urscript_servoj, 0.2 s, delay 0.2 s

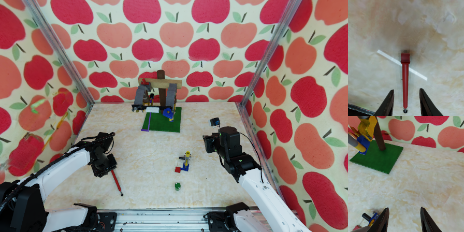R joints 14 57 43 -20 0 -1, 315 -223 203, 80 20 -56, 25 -97 1, 45. L joints -10 79 46 -57 -1 -45, 207 270 59, 3 1 -100, 57 -82 1, 37. Camera -59 -56 798, 65 0 -76, 0 -100 0
servoj([0.2504, 0.9963, 0.7465, -0.3510, -0.0063, -0.0106]) # right
rq_move(134) # right
servoj([-0.1804, 1.3737, 0.8071, -0.9895, -0.0128, -0.7825]) # left
rq_move(156) # left

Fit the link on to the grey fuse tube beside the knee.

servoj([0.2504, 0.9959, 0.7465, -0.3506, -0.0063, -0.0116]) # right
rq_move(132) # right
servoj([-0.1812, 1.3810, 0.7852, -0.9693, -0.0148, -0.7813]) # left
rq_move(155) # left
